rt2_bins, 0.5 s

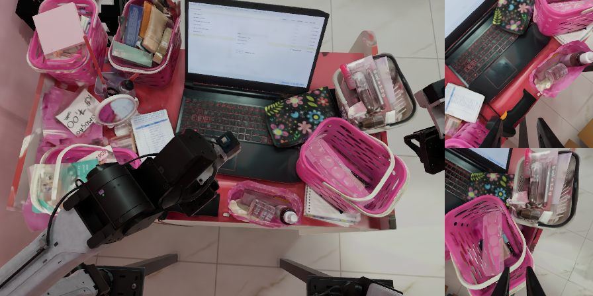R 327 -362 269, 44 21 -87, 41 -91 -1, 19. L 239 39 272, 32 -33 -89, -77 -63 -4, 39. Camera 125 -13 860, 28 4 -96, 4 -100 -3

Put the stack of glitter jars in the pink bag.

1 128 128 128 128 128 128 203 128 128 128 128 128 128 152
